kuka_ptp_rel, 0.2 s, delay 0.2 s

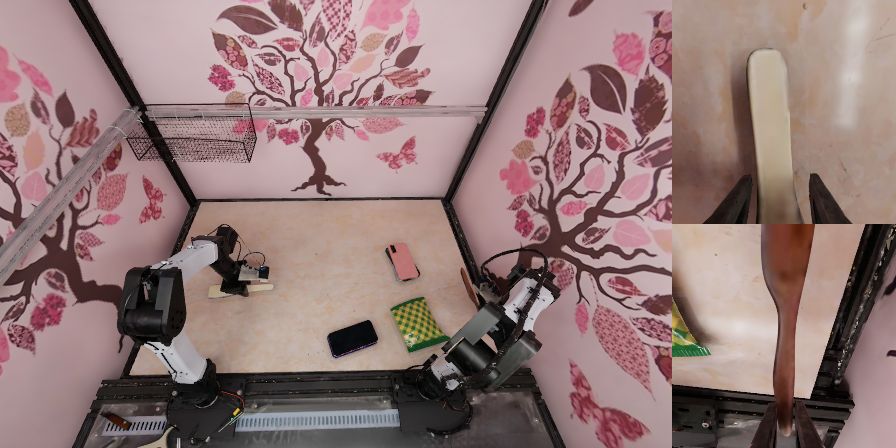R joints -54 81 59 -67 0 -63, 137 -493 103, 1 -1 -100, 15 -99 1, 11. L joints -3 102 66 -55 13 86, 301 248 44, -3 -22 -98, -100 0 3, 39. Camera -127 -41 893, 64 -2 -77, -3 -100 0

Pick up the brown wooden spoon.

R: PTP_REL {A1 4.83, A2 1.48, A3 1.43, A4 -0.03, A5 -0.10, A6 0.88}
R: GRIP(0.0)
L: PTP_REL {A1 0.01, A2 0.56, A3 -0.90, A4 1.49, A5 0.09, A6 -0.01}
L: GRIP(18.4)
